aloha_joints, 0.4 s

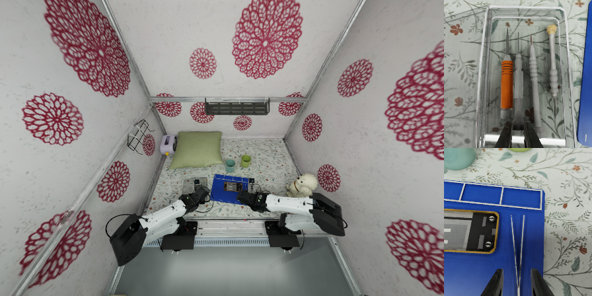R joints 65 77 34 -29 37 61, 198 -125 68, 67 -4 -74, -4 -100 2, 28. L joints -45 57 19 -29 -24 -42, 188 214 38, 56 3 -83, 4 -100 -1, 14. Camera -127 64 887, 66 -1 -75, -1 -100 1
[-0.782, 0.995, 0.337, -0.511, -0.416, -0.731, 0.15, 1.132, 1.340, 0.597, -0.505, 0.651, 1.056, 0.30]

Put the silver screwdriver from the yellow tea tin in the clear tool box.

[-0.794, 1.006, 0.334, -0.515, -0.410, -0.750, 0.13, 1.132, 1.340, 0.597, -0.505, 0.651, 1.056, 0.31]
